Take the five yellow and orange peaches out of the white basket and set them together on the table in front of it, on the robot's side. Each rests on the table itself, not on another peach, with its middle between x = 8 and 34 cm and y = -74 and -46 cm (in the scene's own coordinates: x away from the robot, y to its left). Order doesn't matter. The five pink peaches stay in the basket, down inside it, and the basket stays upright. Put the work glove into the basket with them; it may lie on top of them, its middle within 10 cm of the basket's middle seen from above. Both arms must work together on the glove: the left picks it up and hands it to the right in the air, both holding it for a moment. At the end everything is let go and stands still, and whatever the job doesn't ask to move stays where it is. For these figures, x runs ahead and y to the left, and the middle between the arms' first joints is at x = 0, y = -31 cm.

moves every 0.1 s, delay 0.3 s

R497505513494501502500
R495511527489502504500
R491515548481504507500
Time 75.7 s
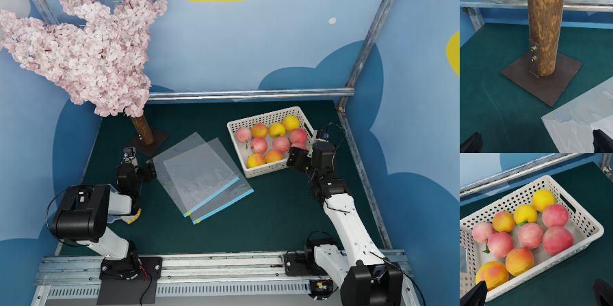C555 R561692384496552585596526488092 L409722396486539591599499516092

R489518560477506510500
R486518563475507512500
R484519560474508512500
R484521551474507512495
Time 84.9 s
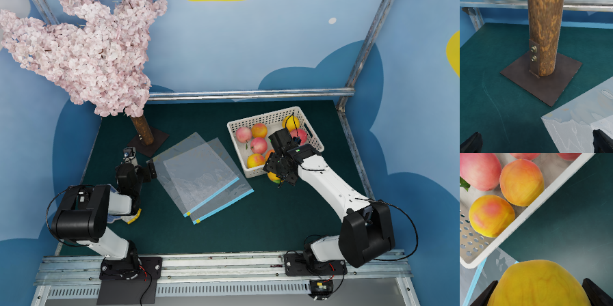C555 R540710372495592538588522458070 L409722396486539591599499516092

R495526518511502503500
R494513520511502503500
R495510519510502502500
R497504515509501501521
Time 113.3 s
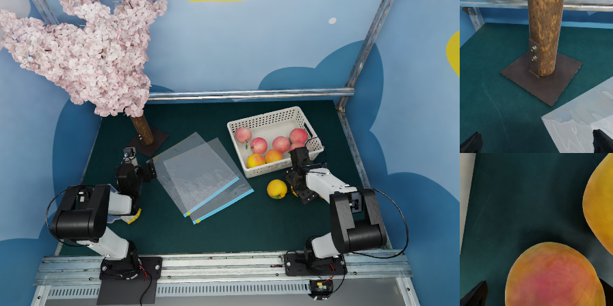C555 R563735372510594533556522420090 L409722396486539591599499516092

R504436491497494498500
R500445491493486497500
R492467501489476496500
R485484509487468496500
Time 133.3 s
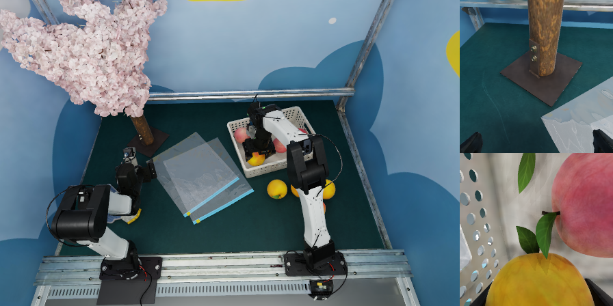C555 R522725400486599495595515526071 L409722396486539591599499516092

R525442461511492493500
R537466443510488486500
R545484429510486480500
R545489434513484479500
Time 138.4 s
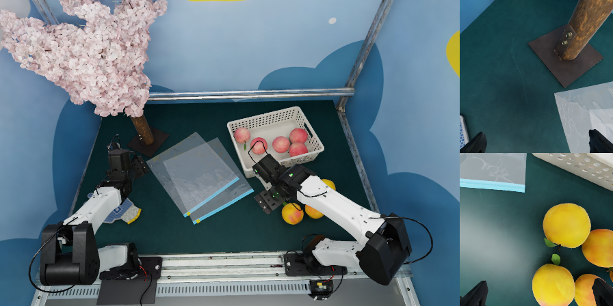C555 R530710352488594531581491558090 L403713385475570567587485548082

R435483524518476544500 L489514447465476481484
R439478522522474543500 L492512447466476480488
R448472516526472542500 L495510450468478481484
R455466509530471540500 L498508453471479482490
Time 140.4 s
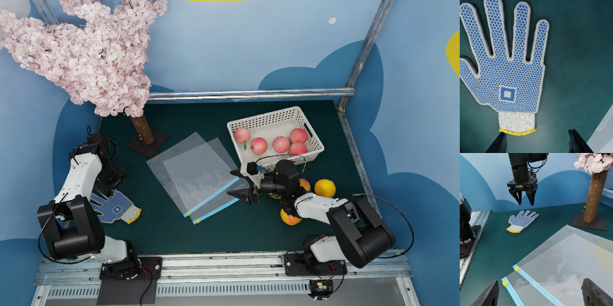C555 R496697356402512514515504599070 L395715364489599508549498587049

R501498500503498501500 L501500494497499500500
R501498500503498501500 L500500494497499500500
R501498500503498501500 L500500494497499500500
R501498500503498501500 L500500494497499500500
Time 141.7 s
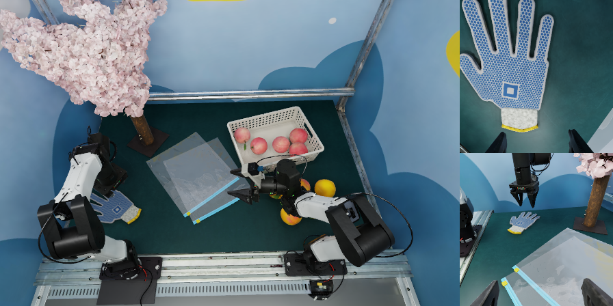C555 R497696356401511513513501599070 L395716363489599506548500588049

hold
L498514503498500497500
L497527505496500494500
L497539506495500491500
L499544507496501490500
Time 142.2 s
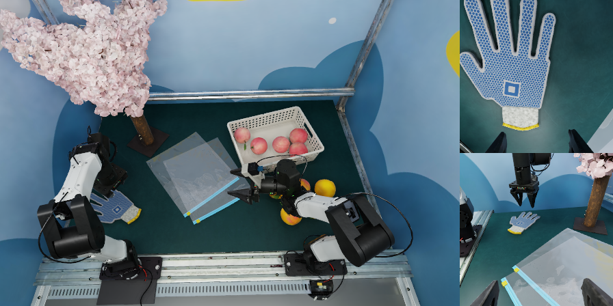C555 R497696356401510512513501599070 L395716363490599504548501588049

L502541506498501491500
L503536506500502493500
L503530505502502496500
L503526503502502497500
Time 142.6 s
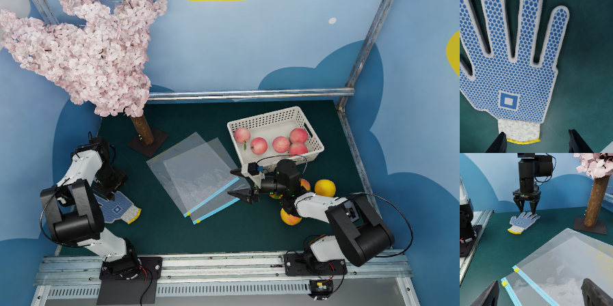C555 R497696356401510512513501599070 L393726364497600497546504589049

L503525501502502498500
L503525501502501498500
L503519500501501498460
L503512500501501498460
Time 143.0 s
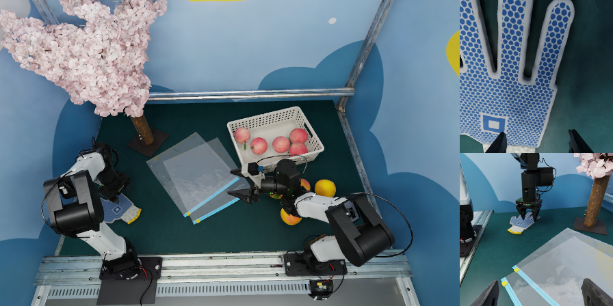C555 R497696356401510512513501599070 L393736365499600497546503589049

L503507500501501498471
L502506497500501499491
L502506496499501498493
L502506495499501498493
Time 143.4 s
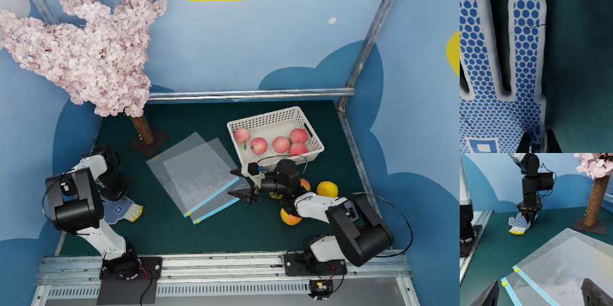C555 R497696356401510512513501599070 L394739366500600499547501589009

L503506495499501498493
L503506495
L502506495
L502506495
L503506495
L503506495
L503506495
L502506495
L503506495
L503505495
L503505495
L503505495
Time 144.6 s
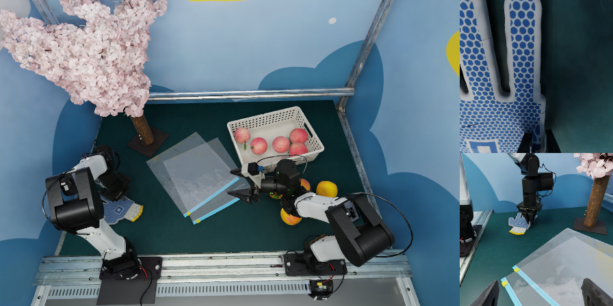C555 R497696356401510512513501599070 L394739366500600499546501589009

L503505495
L503505495
L502505495
L502504495
L502504496
L502503496
L502503495
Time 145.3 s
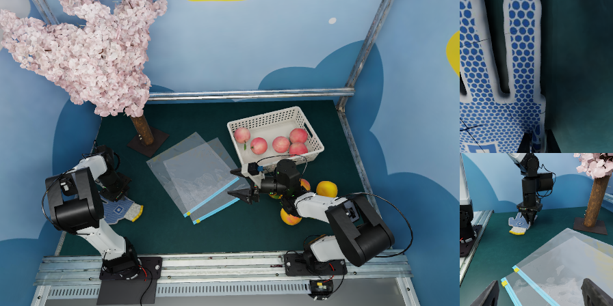C555 R497696356401510512513501599070 L394739366501600499547500588009

L502503495
L502503496
L502490496
L502477496
L502462496
L502448497500502500493
L504436497503506500493
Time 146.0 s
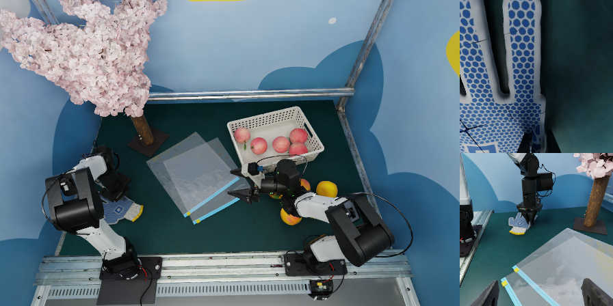C555 R497696356401510512513501599070 L394739366501600498547501588009

L507432493505510499493
L513429486506517497493
L517427482507523496493
L526428479509528495493
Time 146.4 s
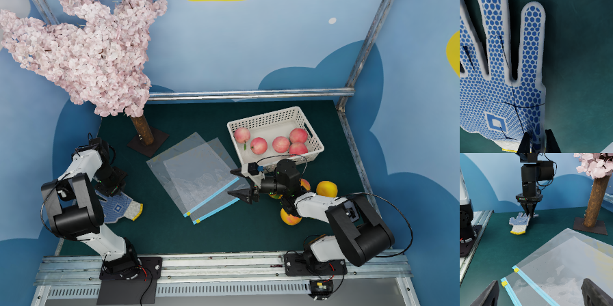C555 R497696356401510512513501599070 L394724366501600501550499586009

L533430478510531495493
L548441478510535494493
L562450480511537494493
L574465481511537494493
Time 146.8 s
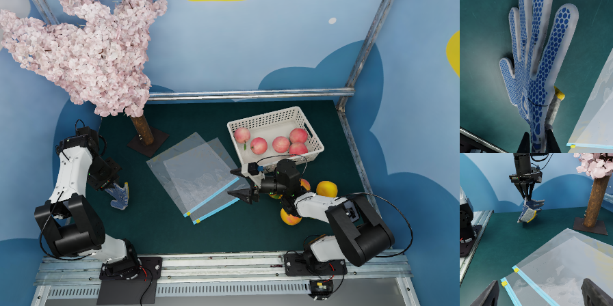C555 R497696356401510512513501599070 L399703362505599510568489572009

L577474484512534493493
L578480488514531493493
L576485490513529493493
L576487493514526493493
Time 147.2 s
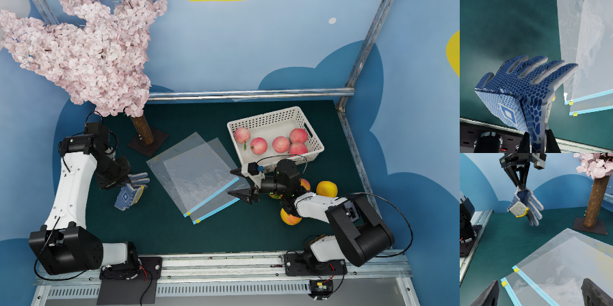C555 R497696356401510512513501599070 L418692357514598514588481543009

L575486497515524492493
L567485500514519492493
L557485503513514492493
L547486507511509494493
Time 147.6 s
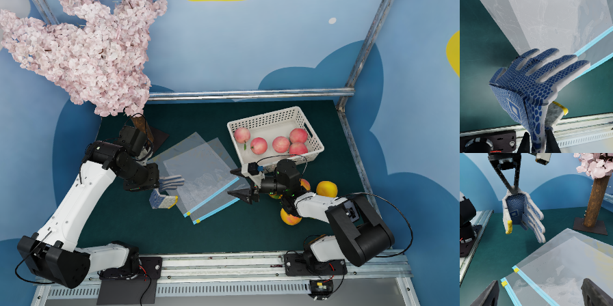C555 R497696356401510512513501599070 L447689350526595516596474501009

L543485508510506494493
L529484510509502494493
L518482511509499494493
L509482511508498495493
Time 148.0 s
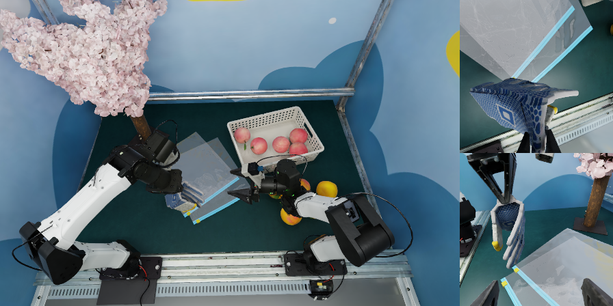C555 R497696356401510512513501599070 L463690347531594515594471483009

L507482509507498495493
L507483508507499495493
L508483507506499495493
L508484507506499495493
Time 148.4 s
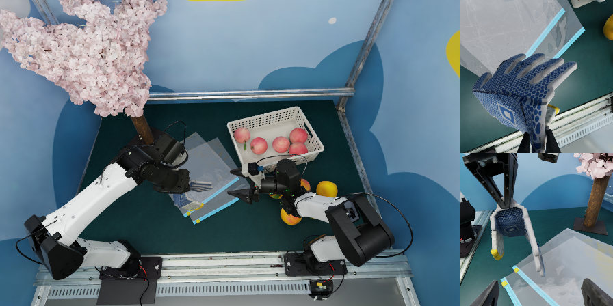C555 R497696356401510512513501599070 L465689348532593517594471482009

L507484507506499495493
L507484507506500495493
L507484507506500495493
L507484507506500495493
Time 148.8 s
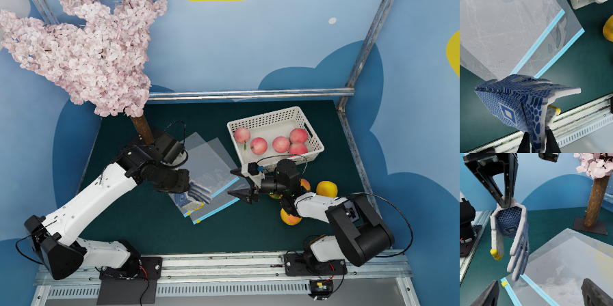C555 R497696356401510512513501599070 L465689348532593517594470483009

L507484507506499495493
L507484507506499495493
L507485506506499496493
L505487505505500496493
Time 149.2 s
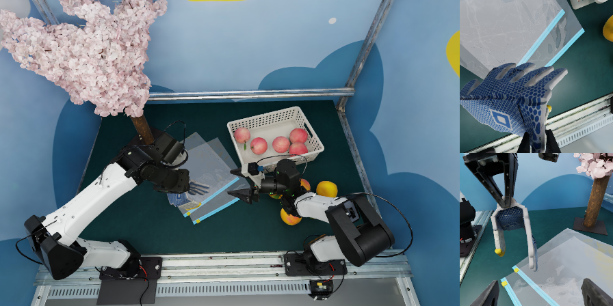C555 R497696356401510512513501599070 L466689349533593517594470482009

L505488504505500497493
L505488504505500497493
L505488504504500497493
L505488504504500497493
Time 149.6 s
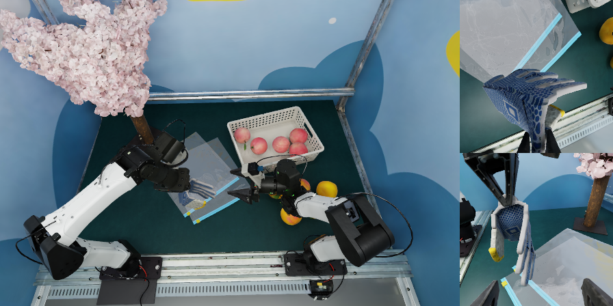C555 R497696356401510512513501599070 L466688349534592519594470482009

L505488504504500497493
L504490503504500497493
L504491503504500497493
L504491503504500497493
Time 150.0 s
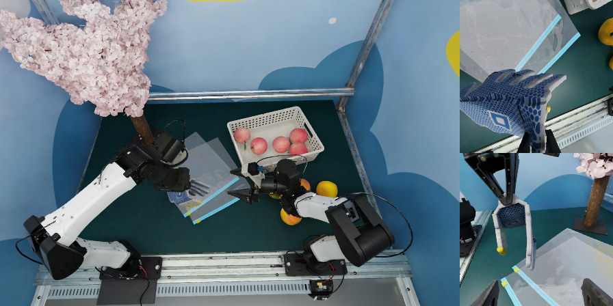C555 R497696356401510512513501599070 L466687349534592519593469482009

L504491503504500497493
L504491503504500497493
L504491503504500497493
L503491502503500498493
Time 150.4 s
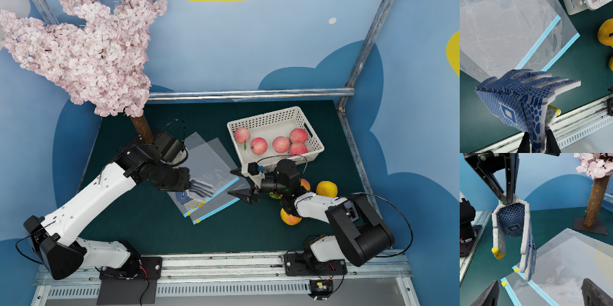C555 R497696356401510512513501599070 L466687350534592519593469482009

L502492501503499498493
L501493501
L500495501
L500496501
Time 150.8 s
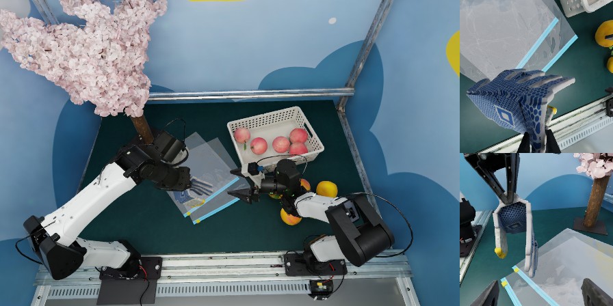C555 R497696356401510512513501599070 L467686350535591521593469481009

L500496501
L500496501
L500496500
L500496500
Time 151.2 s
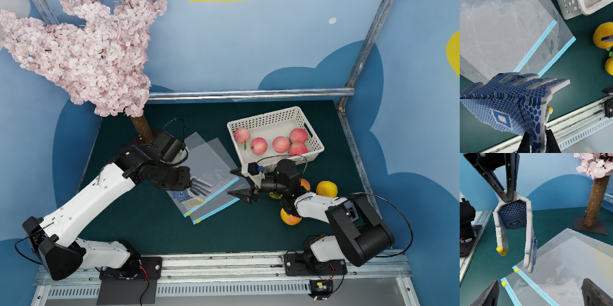C555 R497696356401510512513501599070 L467686350535591521593468481009

L500496500
L500496501
L500496500
L500497500
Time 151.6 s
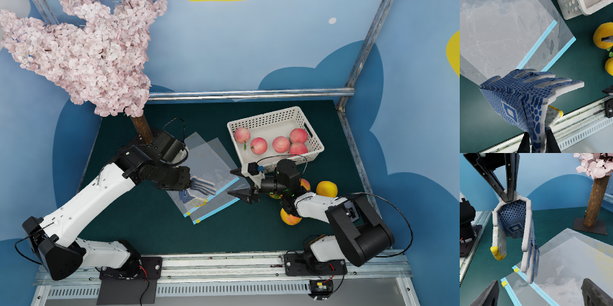C555 R497696356401510512513501599070 L467686350535591522593468481009

L500497500
L501497500
L501497501
L501497501
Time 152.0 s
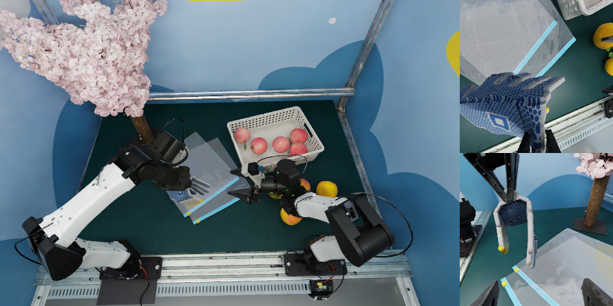C555 R497696356401510512513501599070 L467686350535591522593468482009

L500497501
L500498501
L500498501
L500498501
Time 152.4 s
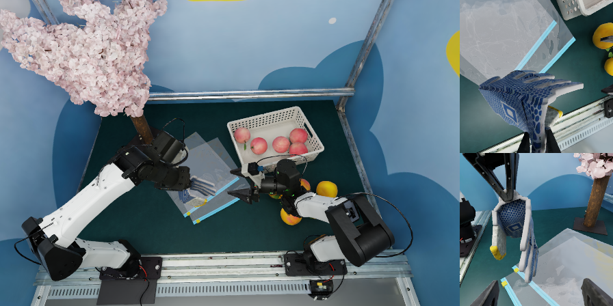C555 R497696356401510512513501599070 L467686350535591522593468481009

L500498501
L500498501
L500498501
L500498501
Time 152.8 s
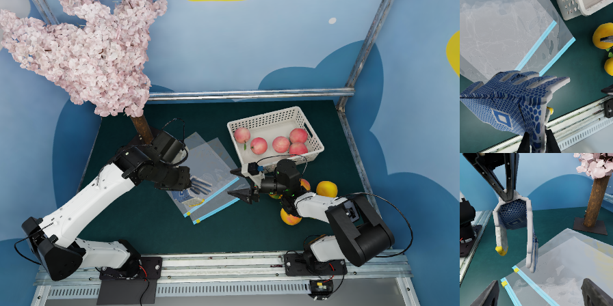C555 R497696356401510512513501599070 L467686350535591522593468481009

L500498501
hold
hold
hold
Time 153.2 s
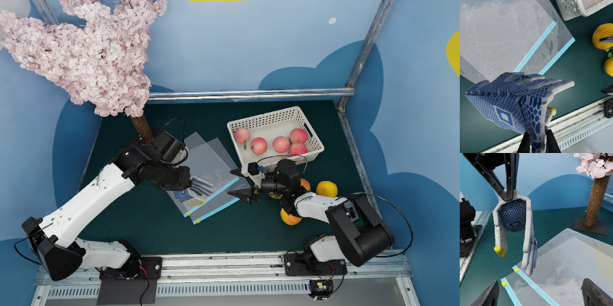C555 R497696356401510512513501599070 L467685350536591522593468481009

hold
hold
hold
hold
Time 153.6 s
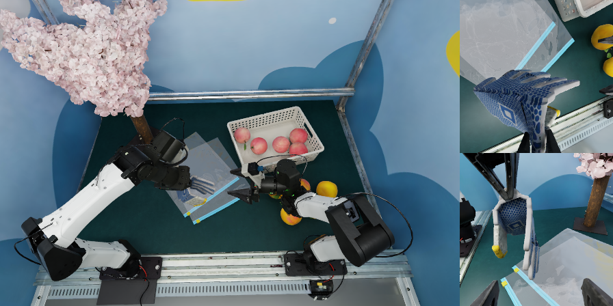C555 R497696356401510512513501599070 L467685350536591522593468481009

hold
hold
hold
hold
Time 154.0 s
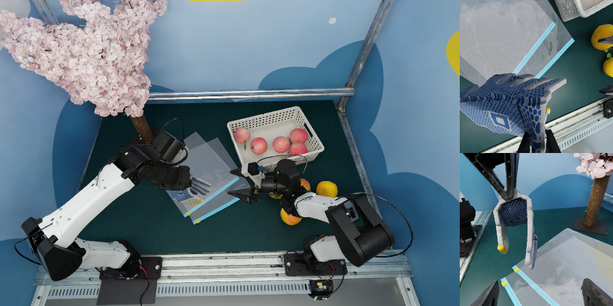C555 R497696356401510512513501599070 L467685350536591522593468481009

hold
hold
hold
hold
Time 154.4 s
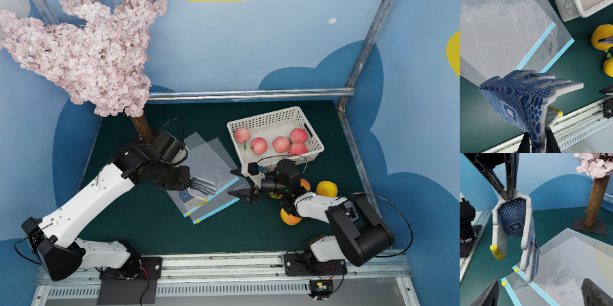C555 R497696356401510512513501599070 L467685350536591523593468481009

hold
hold
hold
hold
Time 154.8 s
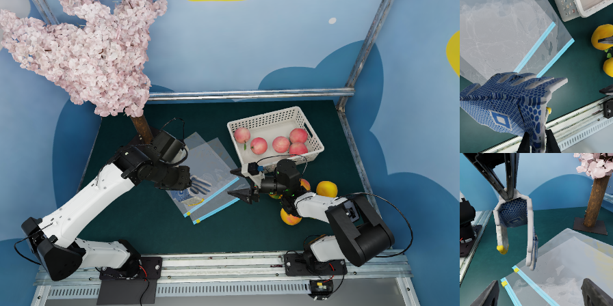C555 R497696356401510512513501599070 L467685350536591523593468481009

hold
hold
hold
hold
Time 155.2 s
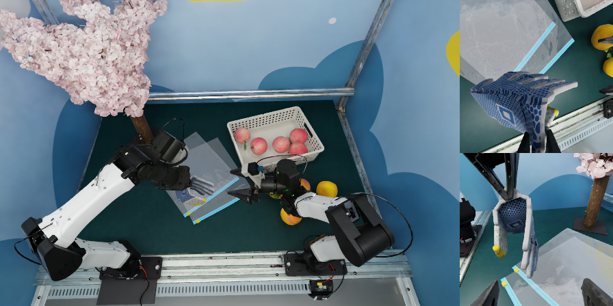C555 R497696356401510512513501599070 L467685350536591523593468481009

hold
hold
hold
hold
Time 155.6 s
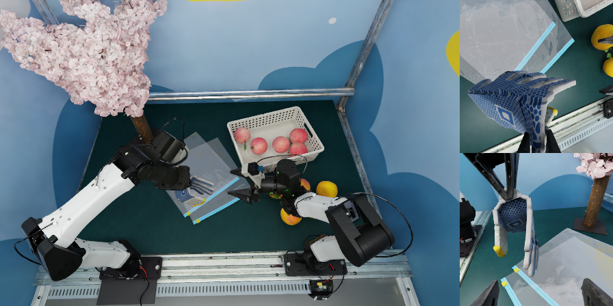C555 R497696356401510512513501599070 L467685350536591523593468481009

hold
hold
hold
hold
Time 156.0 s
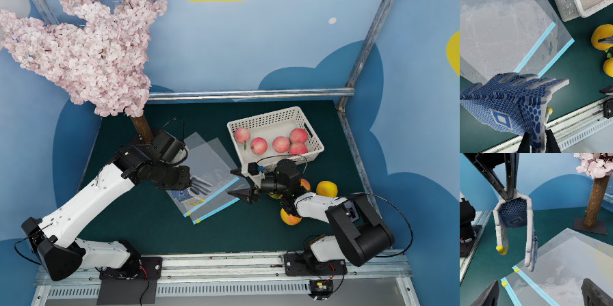C555 R497696356401510513513501599070 L467685350536591523593468481009

hold
hold
hold
hold
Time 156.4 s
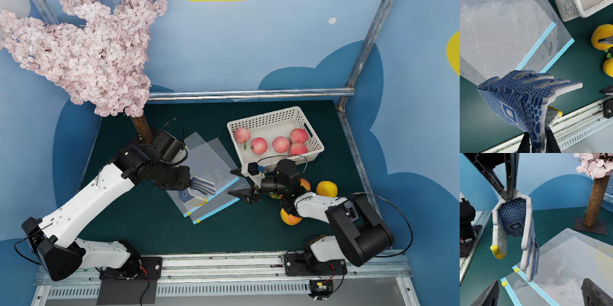C555 R497696356401510513513501599070 L467685350536591523593468481009

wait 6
R487499499
R475498498
R464497498
R459495499
R462494503
R465495506501503502500
R468496508501503502500
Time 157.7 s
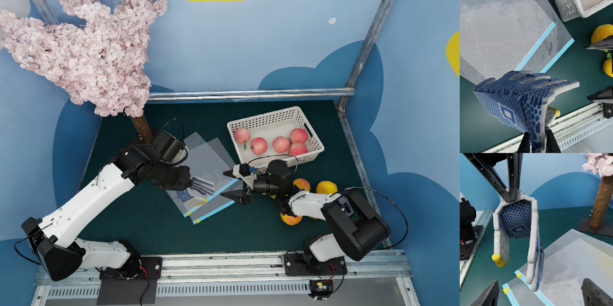C555 R489697355401512511511501599070 L467685350536591523593468481009

R469497508501503502500
R469497506501502502500
R469496505501502503500
R479496504501502503460
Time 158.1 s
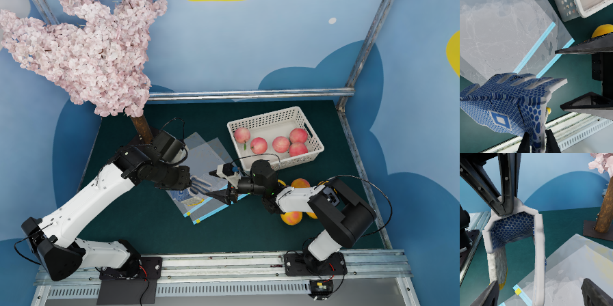C555 R476698356402513511511501599070 L467685350536591523593468481009

R489495502501502503460
R497494501501501502460
R497493500501500502468
R497494499501500502478
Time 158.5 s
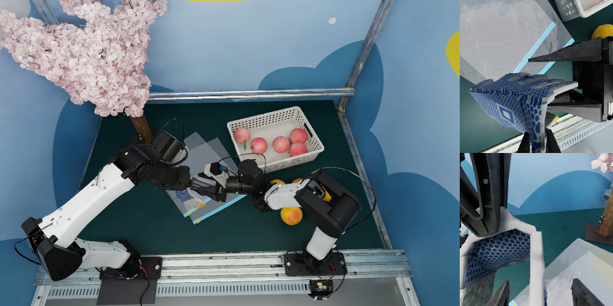C555 R469698358402513513513501599031 L467685350536591523593468481009

R498494499501500502493
R498495499501500502493
R498495499501500502493
R498495499
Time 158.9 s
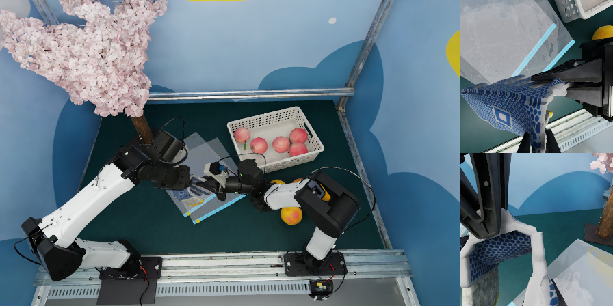C555 R469698358402513512513501599007 L467685351535591523593468481009

R498495499
R498495499
R498495499
R498495499
R498495499
R498495499
R499496499
R499497499
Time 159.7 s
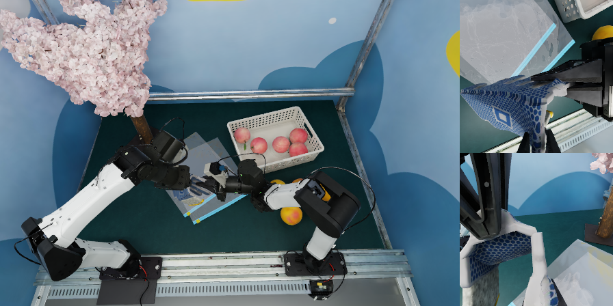C555 R469698357402512512513501599007 L467685351535591523593468481009

R499497500
R499497500
R499497500
R499497500
R499497500
R499497500
R499498500
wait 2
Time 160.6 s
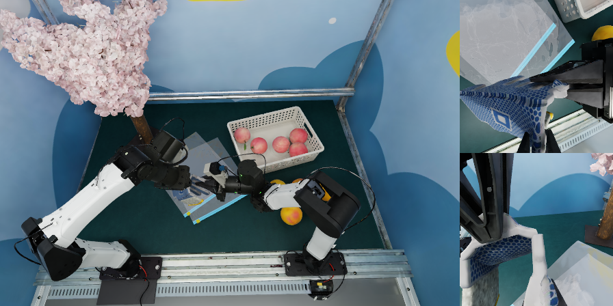C555 R469697357401512512513501599007 L467685351536591523593468481009

hold
hold
hold
L500500499500500500538
